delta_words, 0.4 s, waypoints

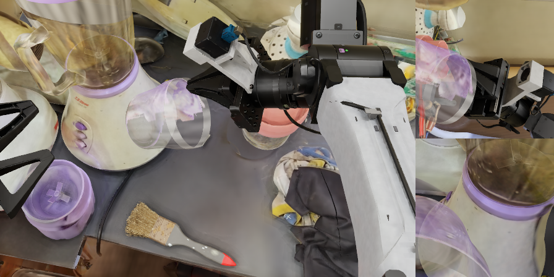R -15 444 303, -86 43 27, 24 -12 96, 5. L -180 367 186, 72 18 68, 18 -98 7, 94. Camera 666, 0 89 45, 100 0 0

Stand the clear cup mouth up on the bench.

R right 18 down 56 near 4 tipnear 4 ccw 4 tipright 29 close 5 L left 2 down 1 away 1 tipnear 1 open 1
